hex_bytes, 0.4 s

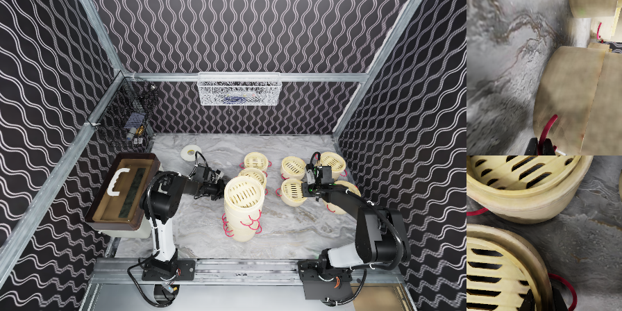R 360 845 459, -3 85 52, 100 0 7, 15. L -7 867 446, 88 47 8, 47 -88 7, 6. Camera 895, 0 79 62, 100 0 0

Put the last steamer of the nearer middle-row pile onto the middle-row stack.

9E176756E8A285E6F3FFF800800800800800800F2E
